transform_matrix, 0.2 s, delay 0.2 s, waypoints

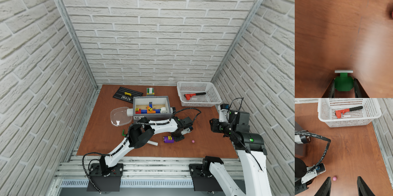R 198 -325 268, 71 -8 -70, -10 -99 1, 43. L 213 -162 14, 7 -22 -97, -95 -31 0, 31. Camera -140 71 865, 65 -1 -76, 0 -100 2
right matrix: 0.699 -0.104 0.707 0.198 -0.068 -0.995 -0.079 -0.325 0.712 0.007 -0.702 0.268; gripper: 0.043
left matrix: 0.301 -0.951 0.071 0.213 -0.925 -0.309 -0.222 -0.162 0.233 0.001 -0.972 0.014; gripper: 0.031

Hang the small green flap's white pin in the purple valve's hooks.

right matrix: 0.700 -0.105 0.707 0.197 -0.069 -0.994 -0.079 -0.326 0.711 0.006 -0.703 0.268
left matrix: 0.298 -0.952 0.071 0.213 -0.927 -0.306 -0.215 -0.162 0.227 -0.002 -0.974 0.049; gripper: 0.022
